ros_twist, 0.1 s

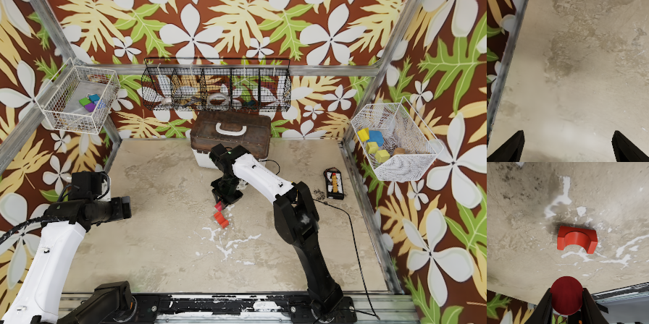R 316 21 114, -17 29 -94, -71 -70 -9, 28. L 248 352 196, 46 15 -87, 24 -97 -4, 82. Camera -108 -60 898, 62 0 -78, 0 -100 0

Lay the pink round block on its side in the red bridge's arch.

right_twist: {linear: {x: -0.002, y: 0.004, z: -0.014}, angular: {x: 0.09, y: 0.15, z: -0.05}}
right_gripper: {position: 0.000}
left_twist: {linear: {x: -0.002, y: 0.037, z: 0.017}, angular: {x: -0.03, y: -0.06, z: 0.10}}
left_gripper: {position: 0.082}
